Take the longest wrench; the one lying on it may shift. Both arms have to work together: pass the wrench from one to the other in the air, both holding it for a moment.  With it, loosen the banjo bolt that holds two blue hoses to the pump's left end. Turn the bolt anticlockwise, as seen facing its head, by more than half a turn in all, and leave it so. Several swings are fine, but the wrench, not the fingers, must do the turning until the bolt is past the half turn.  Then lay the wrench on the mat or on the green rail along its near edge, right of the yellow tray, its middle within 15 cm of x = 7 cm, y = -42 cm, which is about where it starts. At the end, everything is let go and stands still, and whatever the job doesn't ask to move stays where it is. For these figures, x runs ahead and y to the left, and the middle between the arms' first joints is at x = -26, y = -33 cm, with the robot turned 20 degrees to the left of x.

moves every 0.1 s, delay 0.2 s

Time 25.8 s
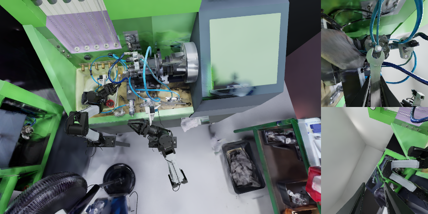C575 R461701283408472526485590541042 L434758360585488552500402478022

L509497501509506503490
L509495497507504502490
L509495495505503502490
L508496495503502502490
L506494496503501501490
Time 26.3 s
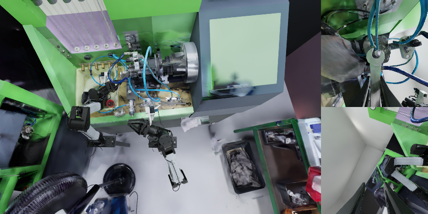C575 R461701283408472526485590541042 L437758363587486547500404471022

L504491496
L504488495
L505485494
L505484493
L504484494
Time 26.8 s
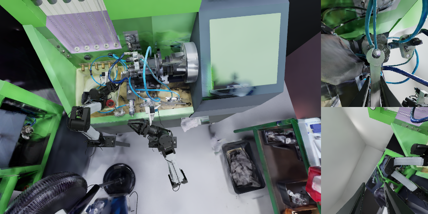C575 R461701283408472526485590541042 L438757362587486547500404471022

L504485495503501502490
L505487495504501502490
L505491496505501501490
L504494496506501501490
L504495496505502501490
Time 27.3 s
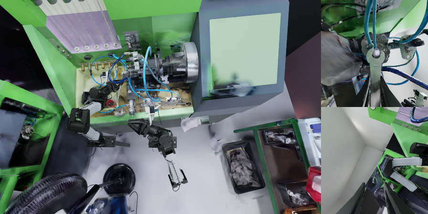C575 R461701283408472526485590541042 L439756363587487548500403474022

L503498496505502501490
L503501497505502501490
L503502497505502501490
L503502498504502501490
L503503498503502502490
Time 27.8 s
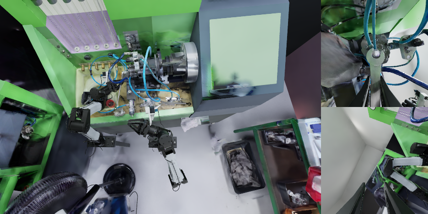C575 R461701283408472526485590541042 L439756363587486548500404472022

L503502498503502502490
L503502498502502502490
L503503497502502501490
L503503497501502501490
L502502497
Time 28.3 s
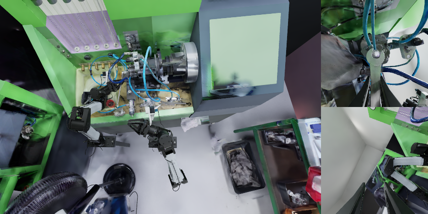C575 R461701283408472526485590541042 L439756363587485548500405470022

L502502497
L502502497
L502502498
L502502498
L502502498
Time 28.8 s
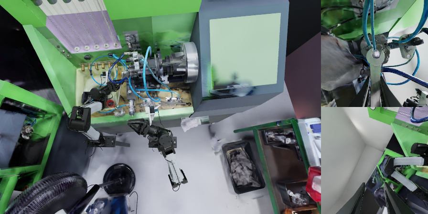C575 R461701283408472526485590541042 L439757363587485548500405469022

L502502498
L502502498
L502502498
L502502498
L501502498
L501502498
L501501498
L501501498
L501502498
L501501498
L501501498
L501501498
L501501498
L501501498
L501501498
L501501500
L501500501499500500490
L501498502497500500490
L501497503495500500490
L501493503487500499490
L501490502480500497490
L501488502474500496490
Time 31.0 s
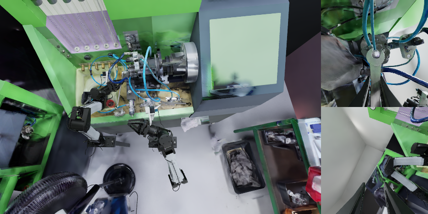C575 R461701283408472526485590541042 L439756363587486548501404471022

L501488502472500495490
L501488503471500495490
L501486503469500494490
L501486504467500493490
L501485505465499492490
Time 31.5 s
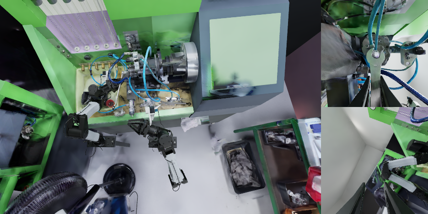C575 R461701283408472526485590541042 L439753363587498549498400500022

L500485506465499492490
L500485506465498492490
L500485507465497493490
L500486508465497494490
L500486509465496495490
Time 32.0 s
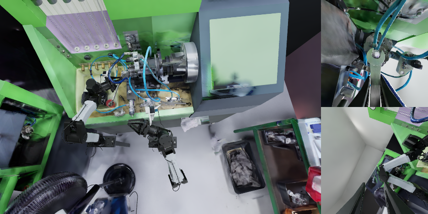C575 R461701283408472526485590541042 L439749363588509546494405530022

L500487510466496496490
L500488511467497497490
L500489511467498498490
L500490512468498498490
L500491512470498499490
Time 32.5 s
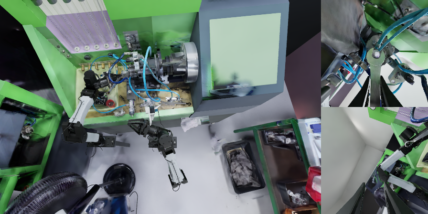C575 R461701283408472526485590541042 L439744365588523540491423563022

L500492512471499499490
L499493512471499499490
L500496509480499499490
L500498507488498499490
L499500501501497499490
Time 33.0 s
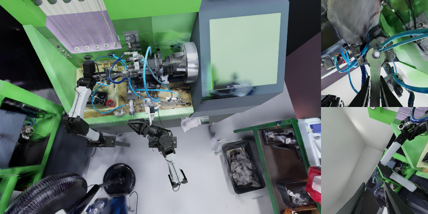C575 R461701283408472526485590541042 L439741369589535529492449586022

L499501497509497499490
L496498493510497499490
L493495491508497500490
L489495489506496501490
L485496486508496501490
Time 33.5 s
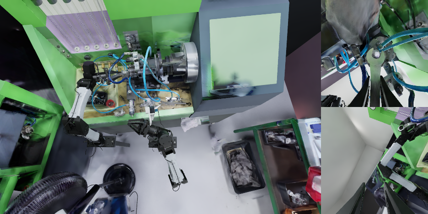C575 R461701283408472526485590541042 L439742368589531532491442581022

L484500484514495501490
L483503483517495500490
L485509488520495500490
L486512498523494500490
L486504508530492501490
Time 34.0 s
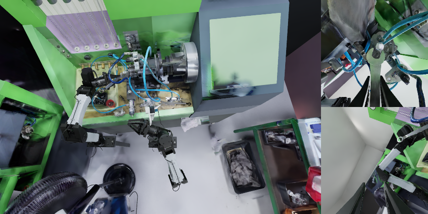C575 R461701283408472526485590541042 L438745359590525535492430571022

L486493510536492501490
L487486512539492502490
L487485513540492503490
L487486514540491503490
L487488514540491504490
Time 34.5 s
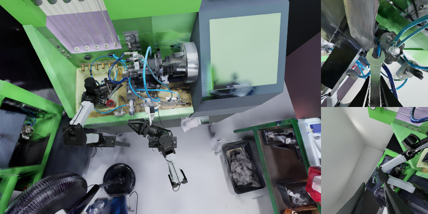C575 R461701283408472526485590541042 L437754356591515539492415552022

L489491516539491504490
L490494518538490504490
L490493518529490503490
L489492517527489502490
L490490517527489502490
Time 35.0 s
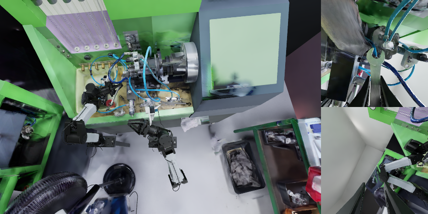C575 R461701283408472526485590541042 L437757356591504541495402519022

L491494517526489501490
L490497517524489501490
L490496518525489501490
L489493518526488501490
L489490517521488500490
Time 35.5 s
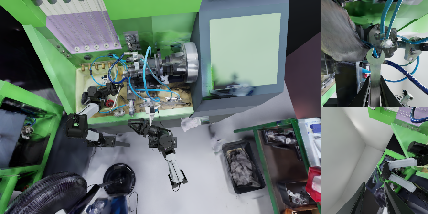C575 R461701283408472526485590541042 L439759357592496540498400495022

L488489515516488499490
L487487514511488499490
L487489515508488498490
L487492515506488498490
L487492515505488498490
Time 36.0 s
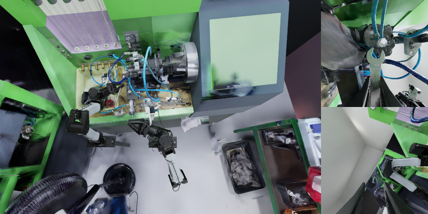C575 R461701283408472526485590541042 L439759358592492539499401483022

L488494515504489498490
L490496513502491498490
L492498511501493499490
L493499508500495499490
L496500505499497500490
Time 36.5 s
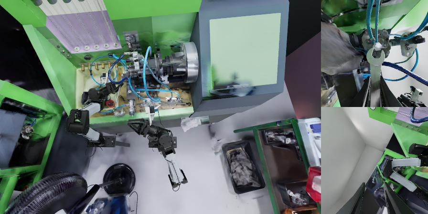C575 R461701283408472526485590541042 L437757360588489546499402478022

L498500502
hold
hold
hold
hold
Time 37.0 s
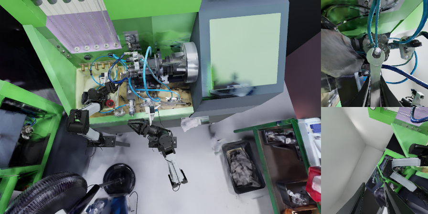C575 R461701283408472526485590541042 L436757361587489548499402478022

hold
L501498499
L501497499
L501497499
L501496498
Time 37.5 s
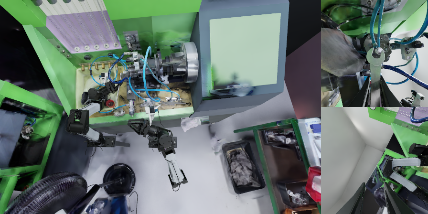C575 R461701283408472526485590541042 L436758362587490548500402480022

L501496498
L503493498502501498490
L505491498502502497490
L507490498502502497490
L507490499502501497490
L507489499502501498490
L507487499
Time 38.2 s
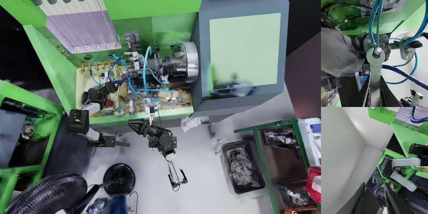C575 R461701283408472526485590541042 L436757361587489547499402480022

L506484499
L505482498
L506482498
L507481497
L509485498
